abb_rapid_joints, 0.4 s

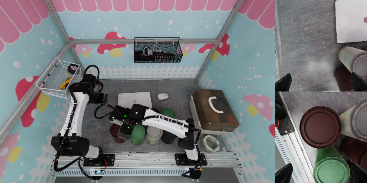R joints 73 116 124 -80 1 1, 138 120 206, 9 27 -96, 95 -32 0, 99. L joints 0 84 95 -81 0 0, 305 305 246, 32 0 -95, 0 -100 0, 99. Camera -115 47 878, 63 0 -78, -1 -100 0
T_ROB_R: MoveAbsJ [72.5,116.3,123.7,-80.2,0.5,0.6], vmax, fine, tool0;
T_ROB_R: g_MoveTo 98.5;
T_ROB_L: MoveAbsJ [0.3,84.2,94.9,-81.4,0.3,0.1], vmax, fine, tool0;
T_ROB_L: g_MoveTo 99.1;

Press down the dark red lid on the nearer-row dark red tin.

Stop;
